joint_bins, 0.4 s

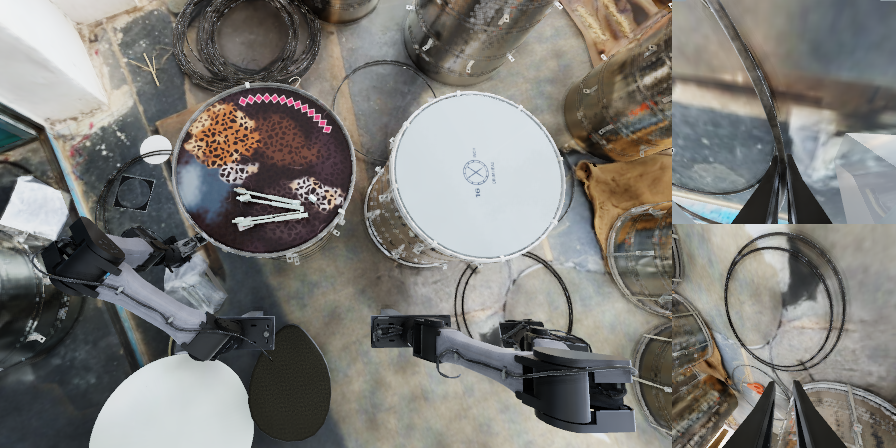R joints -94 108 36 5 -3 80, -8 -556 236, 4 -39 -92, -9 91 -39, 20. L joints 49 151 61 7 5 104, 219 474 61, 11 2 -99, -82 -56 -11, 7. Camera 148 4 1110, 17 -5 -99, 0 -100 5

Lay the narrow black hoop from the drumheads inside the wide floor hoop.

128 128 128 128 128 128 54 128 133 134 130 127 128 13
